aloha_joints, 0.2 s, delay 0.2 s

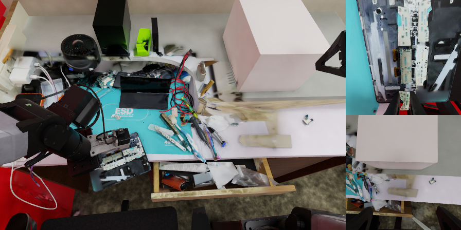R joints -13 77 100 -84 -6 -11, 277 -352 309, 48 1 -88, 0 -100 -1, 92. L joints -32 89 51 -46 6 42, 218 159 32, 2 -13 -99, -96 -27 2, 16. Camera 62 -5 553, 47 -9 -88, -10 -99 5
[-0.560, 1.552, 0.886, -0.808, 0.108, 0.729, 0.17, -0.228, 1.336, 1.739, -1.470, -0.103, -0.198, 1.00]

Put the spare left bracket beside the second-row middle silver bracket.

[-0.572, 1.549, 0.854, -0.773, 0.105, 0.701, 0.15, -0.228, 1.336, 1.739, -1.470, -0.103, -0.198, 1.00]
